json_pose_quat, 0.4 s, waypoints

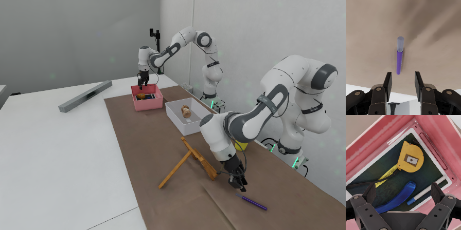R 603 -570 121, 9 -11 -99, -76 -66 0, 88. L 518 531 72, -33 48 -81, -82 -57 0, 37. Camera 1005 826 727, -38 -76 -53, -90 44 0
{"right": {"position": [0.603, -0.570, 0.121], "rotation": [0.030, 0.908, -0.414, 0.062], "gripper": 0.088}, "left": {"position": [0.518, 0.531, 0.072], "rotation": [0.142, -0.844, 0.441, 0.271], "gripper": 0.037}}

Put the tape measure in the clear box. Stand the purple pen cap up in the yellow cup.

{"right": {"position": [0.618, -0.611, 0.072], "rotation": [0.042, 0.869, -0.487, 0.076]}, "left": {"position": [0.518, 0.543, 0.058], "rotation": [0.159, -0.821, 0.469, 0.283], "gripper": 0.038}}
